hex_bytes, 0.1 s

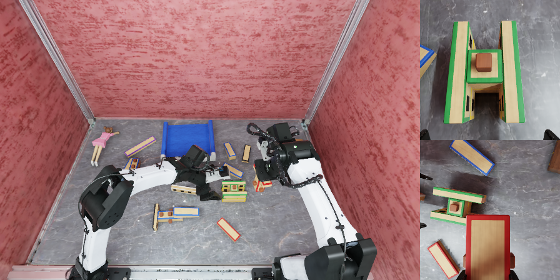R 185 679 409, -13 94 32, 98 7 19, 31. L 35 826 434, 70 71 -1, 0 -1 -100, 88. Camera 893, 0 77 64, 100 0 0

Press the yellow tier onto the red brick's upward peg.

800800800800800800FFF7F87F583880080080010D
